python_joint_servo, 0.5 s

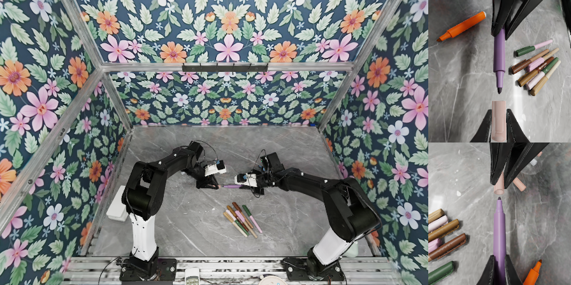R joints 23 98 52 -12 -36 -62, 312 -63 79, 15 71 -69, 97 1 23, 14. L joints -21 114 77 -46 46 58, 313 55 80, -19 -69 -70, -96 -2 28, 14. Camera -113 57 903, 64 1 -77, 0 -100 -1
right.servo_j([0.407, 1.710, 0.908, -0.205, -0.632, -1.080])
right.gripper.move(0.014)
left.servo_j([-0.362, 1.986, 1.339, -0.801, 0.805, 1.017])
left.gripper.move(0.014)

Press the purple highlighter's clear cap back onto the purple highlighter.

right.servo_j([0.444, 1.719, 0.919, -0.171, -0.608, -1.032])
right.gripper.move(0.000)
left.servo_j([-0.390, 2.000, 1.364, -0.772, 0.813, 0.971])
left.gripper.move(0.000)
